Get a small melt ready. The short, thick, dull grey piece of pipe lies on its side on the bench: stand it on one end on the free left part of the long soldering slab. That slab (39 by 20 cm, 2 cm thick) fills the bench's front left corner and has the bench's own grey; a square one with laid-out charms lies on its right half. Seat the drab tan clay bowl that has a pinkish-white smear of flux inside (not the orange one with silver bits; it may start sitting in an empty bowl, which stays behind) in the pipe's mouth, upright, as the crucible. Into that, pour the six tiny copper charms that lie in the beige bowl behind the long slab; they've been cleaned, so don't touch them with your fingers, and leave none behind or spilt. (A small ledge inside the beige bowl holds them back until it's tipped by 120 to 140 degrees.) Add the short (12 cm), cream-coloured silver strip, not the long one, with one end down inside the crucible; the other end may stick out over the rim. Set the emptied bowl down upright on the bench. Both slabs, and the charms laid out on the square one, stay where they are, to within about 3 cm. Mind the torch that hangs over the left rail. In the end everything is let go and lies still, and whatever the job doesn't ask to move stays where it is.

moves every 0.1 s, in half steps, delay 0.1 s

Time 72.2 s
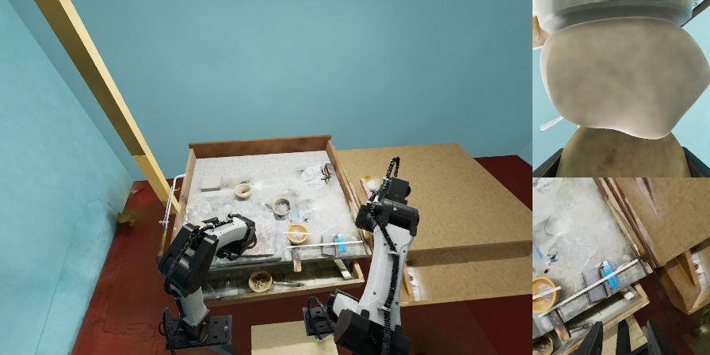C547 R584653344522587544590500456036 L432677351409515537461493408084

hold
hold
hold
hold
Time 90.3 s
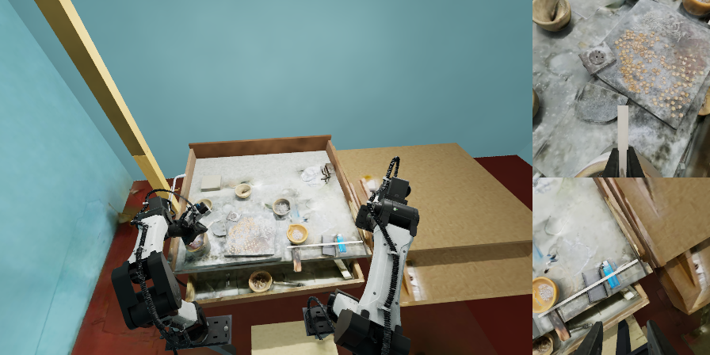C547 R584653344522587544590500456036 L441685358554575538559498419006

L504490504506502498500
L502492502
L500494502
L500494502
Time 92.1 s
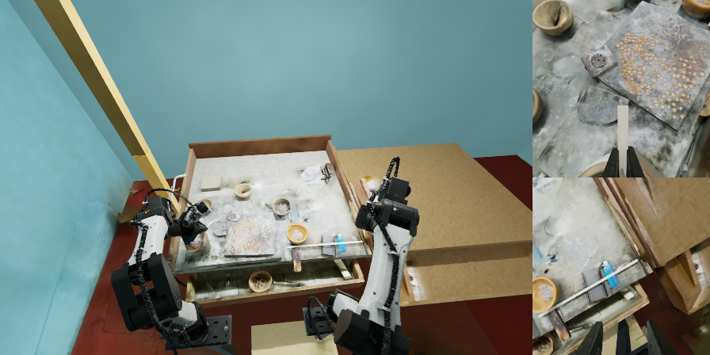C547 R584653344522587544590500456036 L441684358554574539559501419006

L494506498
L494508496
L494508496
L494508496
L494506498
L494506496
L494506496
L494506496
L494506498
L494506498
L494506498
L494506498
L496506498
L496506498
L498504498
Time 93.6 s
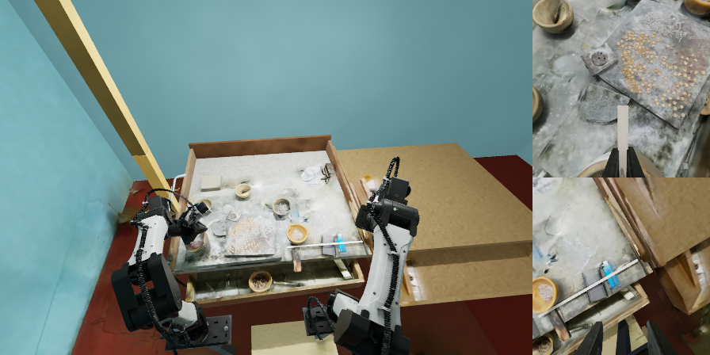C547 R584653344522587544590500456036 L441684358553575539559501419006

L498504498
hold
L498502498498500500523
L498502498498500500523
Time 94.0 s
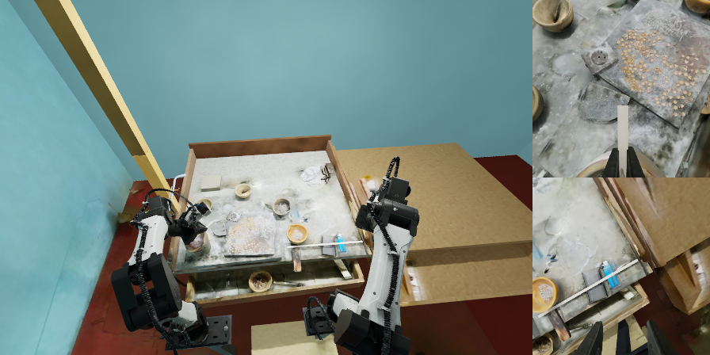C547 R584653344522587544590500456036 L441684358553576539559501419010

L498502498498500500514
hold
hold
hold
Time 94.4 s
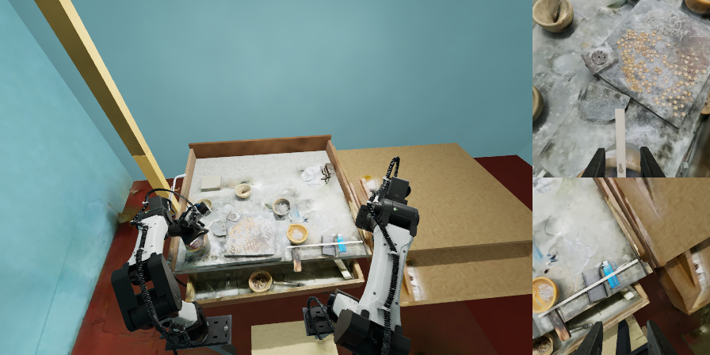C547 R584653344522587544590500456036 L441684358553576539559501419027

L500454498502500500500
L502406498504500502500
L500386502502500502500
L502386498500500500500
L507432486494500498500
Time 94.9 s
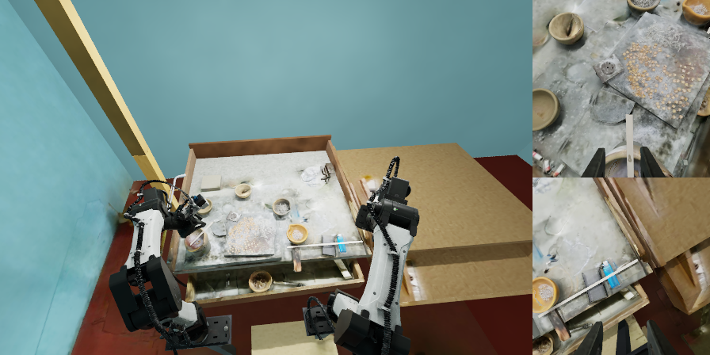C547 R584653344522587544590500456036 L440673361552575541559504419027

L509470478490500496500
L509494480490500496500
L505496488
L504494494
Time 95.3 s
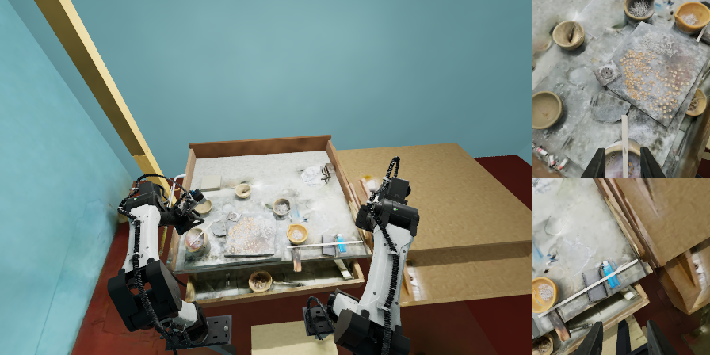C547 R584653344522587544590500456036 L440668359552575539559502419027

L502494496
L502494496
L502494496
L502494496
L502494496
L502494496
L502492498
L502492498
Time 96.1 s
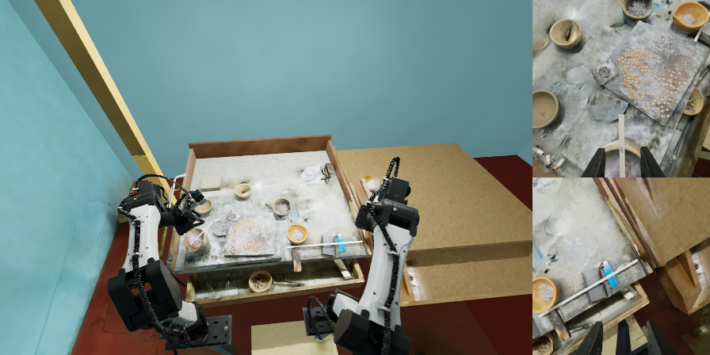C547 R584653344522587544590500456036 L441668358553576538559500419027

L500492500
L500492502
L500492502
L500492502
L500492502
L500492502
L500492502
L500492502
L500494502
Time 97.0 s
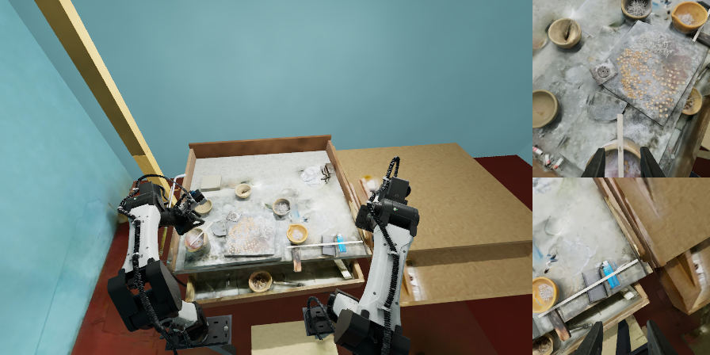C547 R584653344522587544590500456036 L441668358553576538559500419027

L500496500
hold
hold
hold
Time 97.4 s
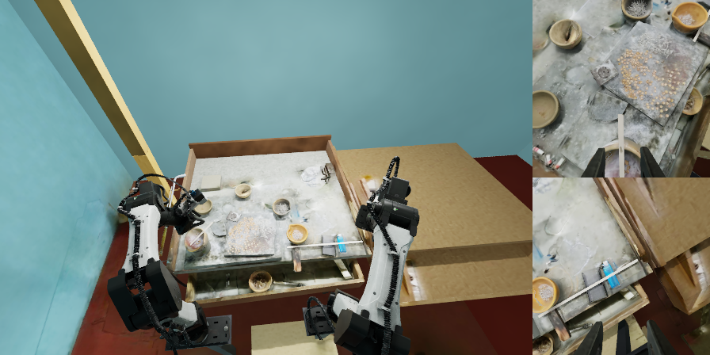C547 R584653344522587544590500456036 L441667358553576538559500419027

hold
hold
hold
hold
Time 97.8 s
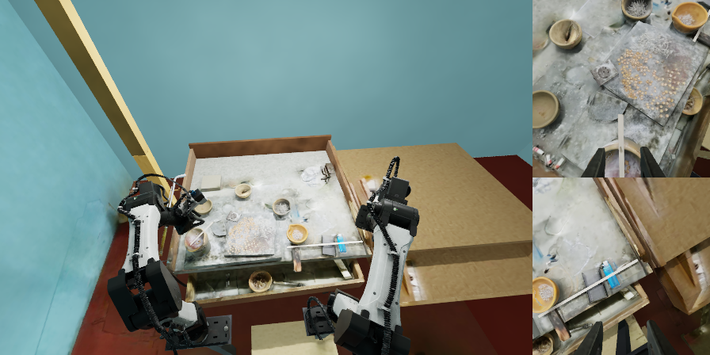C547 R584653344522587544590500456036 L441667358553576538559500419027

done
